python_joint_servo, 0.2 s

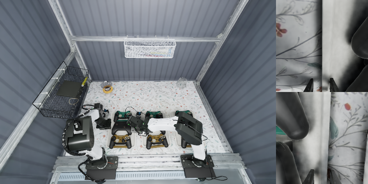R joints 65 118 73 -21 12 64, 225 95 18, 35 28 -89, 1 -96 -29, 23. L joints 9 91 43 -43 12 9, 232 303 16, 2 -21 -98, 0 -98 21, 24. Camera -118 78 867, 64 -1 -77, -2 -100 0
right.servo_j([1.133, 2.058, 1.278, -0.365, 0.218, 1.122])
right.gripper.move(0.023)
left.servo_j([0.149, 1.580, 0.754, -0.753, 0.216, 0.152])
left.gripper.move(0.024)

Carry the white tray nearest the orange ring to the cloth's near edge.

right.servo_j([1.133, 2.030, 1.270, -0.390, 0.204, 1.142])
right.gripper.move(0.024)
left.servo_j([0.157, 1.561, 0.772, -0.838, 0.219, 0.162])
